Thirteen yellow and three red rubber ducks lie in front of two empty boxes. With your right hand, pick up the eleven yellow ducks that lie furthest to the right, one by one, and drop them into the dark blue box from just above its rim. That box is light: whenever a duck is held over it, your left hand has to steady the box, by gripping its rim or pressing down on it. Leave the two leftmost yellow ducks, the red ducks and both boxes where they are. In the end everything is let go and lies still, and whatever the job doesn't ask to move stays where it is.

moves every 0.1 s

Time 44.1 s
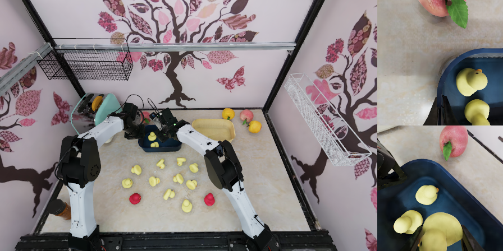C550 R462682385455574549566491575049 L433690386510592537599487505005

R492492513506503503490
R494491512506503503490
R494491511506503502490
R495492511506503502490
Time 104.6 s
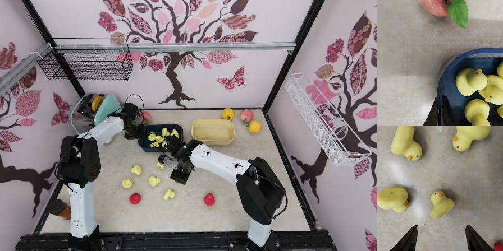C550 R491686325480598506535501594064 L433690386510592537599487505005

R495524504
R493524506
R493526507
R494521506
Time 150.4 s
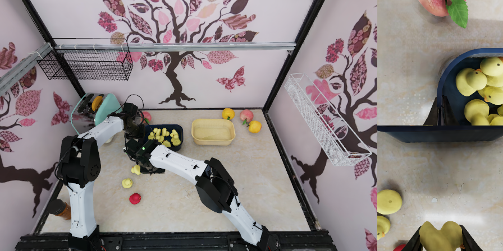C550 R462684335493595529600505506046 L433690386510592537599487505005

R501463547515487512490
R498468548516486512490
R495468550517486513490
R493467551517485514490
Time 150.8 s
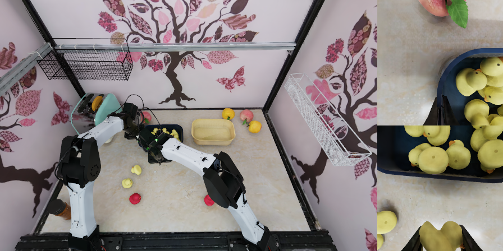C550 R466683349486592537598508515046 L433690386510592537599487505005

R492465551517485515490
R491465551518485516490
R490465550518484517490
R490465550517486515490
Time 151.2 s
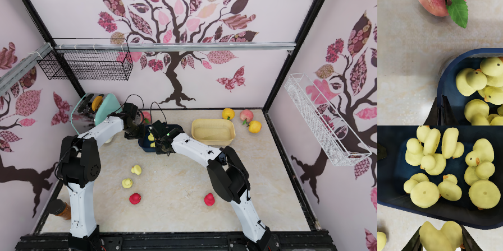C550 R469685362478587543596513524046 L433690386510592537599487505005

R489464551515487514490
R487466538512490512490
R486473536509492510490
R486482532507493507490
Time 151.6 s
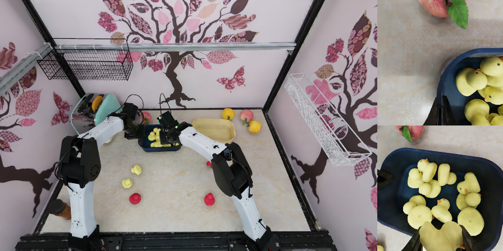C550 R472680374469581549594517530046 L433690386510592537599487505006

R487488531505494506490
R488489521504494505490
R492488519504495505490
R493487517504496505490
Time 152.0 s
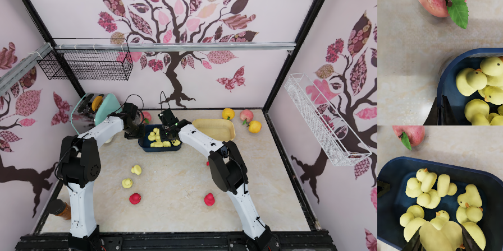C550 R470682381467580549593518533046 L433690386510592537599487505006

R492487518504496505490
R492489517503496505490
R492489516503496504490
R493489514503496504490
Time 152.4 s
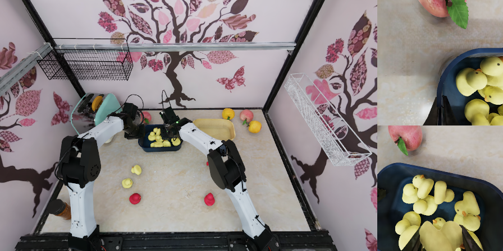C550 R471683384467580550593518533046 L433690386510592537599487505006

R492489513503496504490
R493489513503496504490
R492487511503496505490
R492486509503496505490
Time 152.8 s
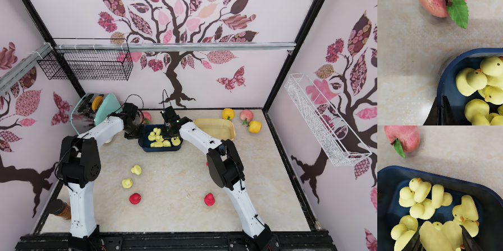C550 R471684386467580549593518533046 L433690386510592537599487505006

R492485507503496505490
R491485506504496504490
R491485506504497504490
R491485506504497504490
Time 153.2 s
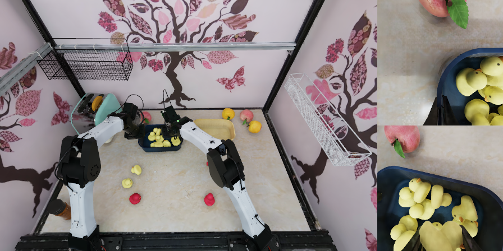C550 R471683387466580550592518534046 L433690386510592537599487505006

R491486506503497504490
R493489505503498503490
R496495503502499502490
hold
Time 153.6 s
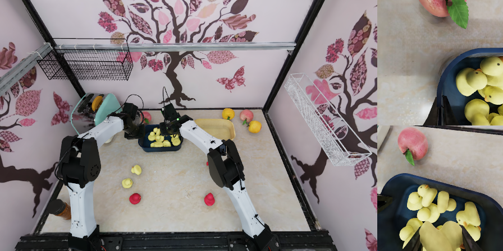C550 R469679388462577551591520536046 L433690386510592537599487505005

R500502501
R501503500
R502503500
R502504499
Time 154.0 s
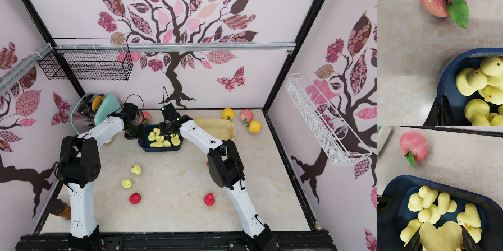C550 R469679388462577552591521537046 L433690386510592537599487505005

R502504499
R501503499
hold
hold
hold
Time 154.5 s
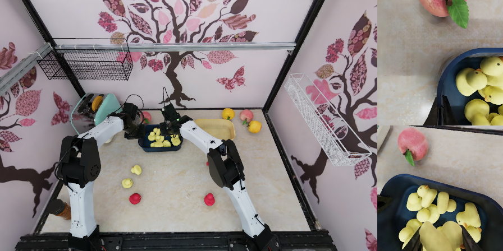C550 R469680388462577551591520536046 L433690386510592537599487505005

R500500499499500500527
R500500499499500500527
R500500499499500500524
hold
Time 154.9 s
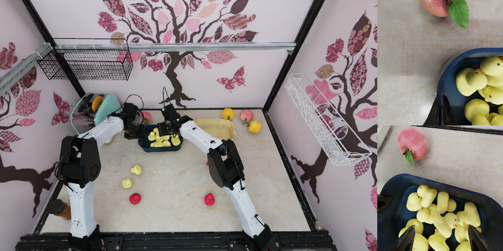C550 R469680388462577551591520536071 L433690386510592537599487505005

hold
hold
R500498501
R500497501
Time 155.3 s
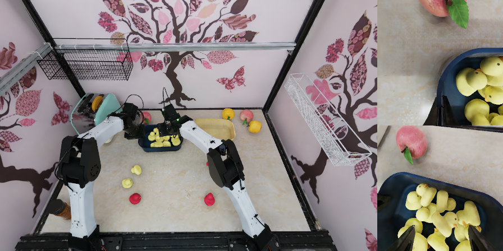C550 R469681388463578550591520536071 L433690386510592537599487505005

R500497501
hold
hold
L500500500500500500537
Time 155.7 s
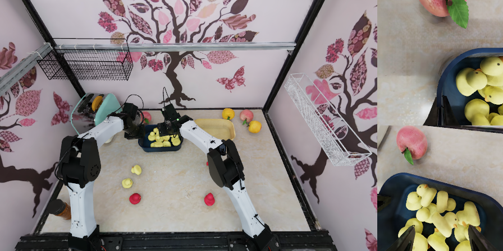C550 R469680388462578550591520536071 L433690386510592537599487505012

L500500500500500500537
L500499500500500500523
hold
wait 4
R508489495 L500489500
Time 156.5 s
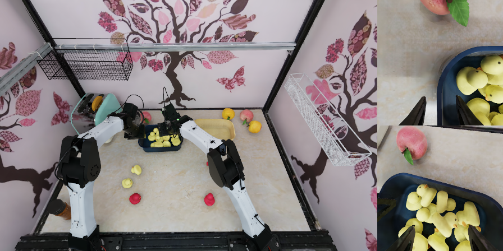C550 R469680388462578550591520536071 L433690386510593536599488504042

R516478489 L500479498
R527472482 L499471495
R533464477 L499465491
R535461475504499502500 L497464484
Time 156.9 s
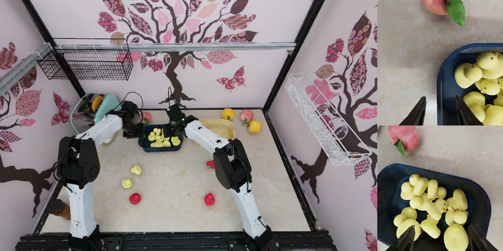C550 R478678383464580548592520534071 L432686384510593535599488504042

R535465475505498502500 L496463480
R532475477504498502500 L495470477
R527482481504498502500 L495482474
R521487484504498501500 L496491476
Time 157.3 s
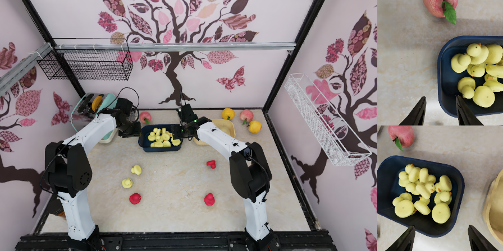C550 R489672376464580549592521534071 L432677378510592537599487504042

R512489489504498501500 L497497484
R509488491504497502500 L498496487
R509488492505498502500 L498496488
R511489490504498502500 L498494488
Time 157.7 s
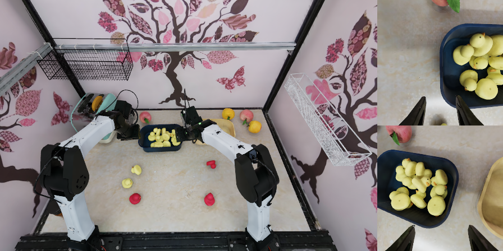C550 R493673373464580548592521534071 L431677374510593535599488504042

R510487491504498501500 L498493490
R507486493504498502500 L498493492
R507488493504498501500 L499494492
R508490492504498501500 L499494493
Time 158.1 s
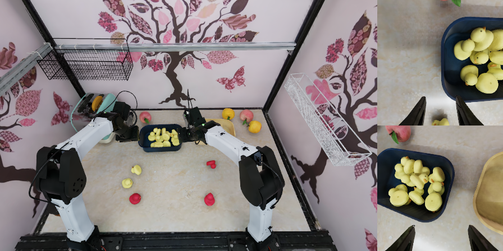C550 R495672372464579549592521534071 L430677371510593535599488505042

R508491492504498501500 L499494494
R506490494504498501500 L499494496
R503488496504499502500 L500494498
R500488497504499502500 L500495500
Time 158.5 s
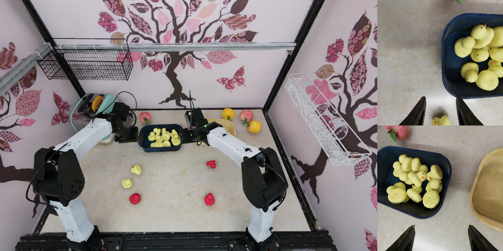C550 R497672371464579549592521535071 L430676370510593535599488505042

R500490496503499501500 L500495501
R500490496503499501500 L500495501
R500491496503499501500 L500495500
R500491497503499501500 L500496500
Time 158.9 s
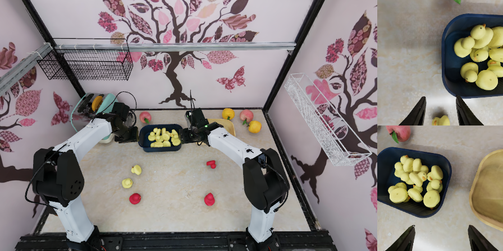C550 R497671370463578550591521535071 L430676370510593535599488505042

R500494498 L500496501
R499498500 L500498502
hold
R500503500
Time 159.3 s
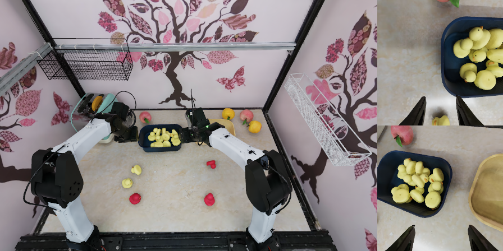C550 R497669370462577552591521536071 L430675370510592537599487504042

R500503500
R500503500
R500503500
R501502500
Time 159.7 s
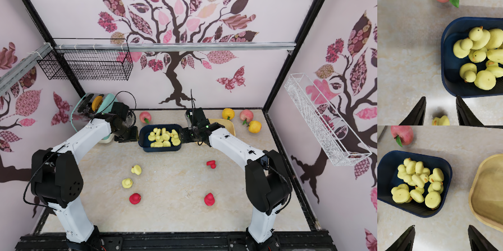C550 R497669370462577552591521536071 L430675370510592537599487504042

R501502500
R500502500
R500502499
R500502499
